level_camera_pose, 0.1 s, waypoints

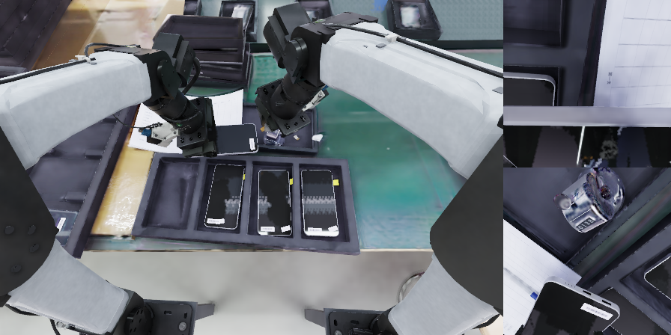R 24 413 330, -30 93 22, 50 35 -79, 11. L -105 453 325, 30 94 17, -10 -15 98, 76. Camera 551, -2 88 48, 100 3 0
R506603332470593522550535421011 L474613331530594517490485598076

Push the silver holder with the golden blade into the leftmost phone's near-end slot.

R507611332473595515550526417000 L474613331530594518489485598060
